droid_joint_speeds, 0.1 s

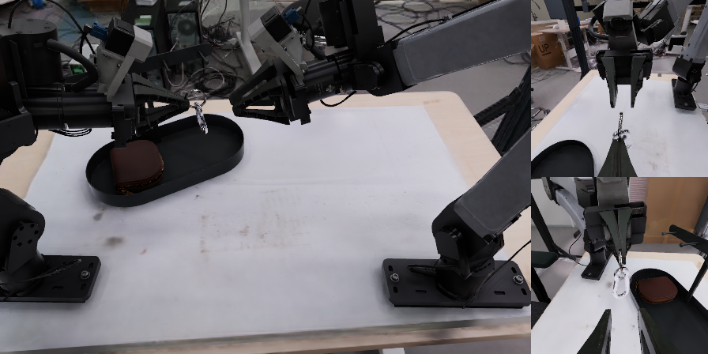R joints 37 78 38 11 -63 -24, 171 3 201, -21 95 -22, 98 21 -2, 26. L joints -34 33 17 3 38 10, 150 83 213, 29 -94 -17, -96 -29 -4, 2. Camera -326 -36 550, 71 0 -71, 1 -100 1

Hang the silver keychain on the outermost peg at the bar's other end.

[0.00, 0.00, 0.00, 0.00, 0.00, 0.00, 0.73, 0.01, 0.01, 0.02, -0.03, 0.01, 0.00, 1.00]
